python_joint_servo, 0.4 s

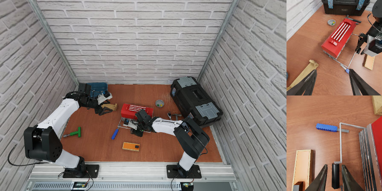R joints 44 97 51 -10 -20 -29, 239 12 60, 12 61 -79, 98 -19 0, 32. L joints -5 88 72 -48 42 53, 342 160 204, 26 -69 -67, -94 -35 0, 64. Camera -123 -59 886, 64 0 -77, 0 -100 1
right.servo_j([0.776, 1.693, 0.884, -0.181, -0.352, -0.509])
right.gripper.move(0.032)
left.servo_j([-0.096, 1.540, 1.263, -0.841, 0.726, 0.918])
left.gripper.move(0.064)

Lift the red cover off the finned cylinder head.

right.servo_j([0.784, 1.560, 0.901, -0.256, -0.319, -0.463])
left.servo_j([-0.203, 1.674, 1.481, -0.952, 0.644, 0.954])
left.gripper.move(0.063)
